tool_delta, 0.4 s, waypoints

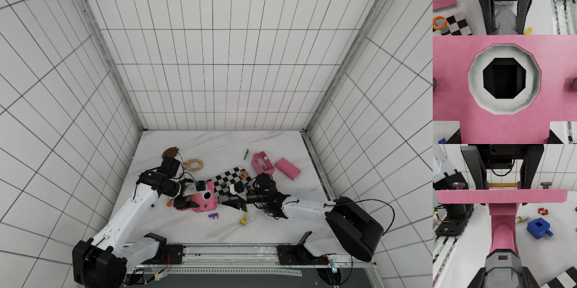R 32 721 300, -98 22 -1, -1 0 100, 33. L -86 704 297, 64 77 4, 3 3 -100, 62. Camera 882, 0 76 64, 100 0 0

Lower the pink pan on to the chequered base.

R500501500499500500515 L507500500499504501459
